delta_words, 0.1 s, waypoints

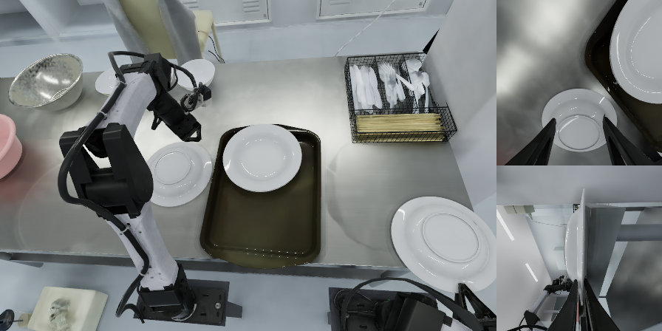R 376 702 63, -5 -1 100, -1 100 1, 7. L -247 600 476, 15 98 15, 68 1 -74, 62. Camera 713, -11 86 50, 99 13 0

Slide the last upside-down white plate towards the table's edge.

R up 6 tipaway 0 close 7 L down 10 ccw 1 open 1
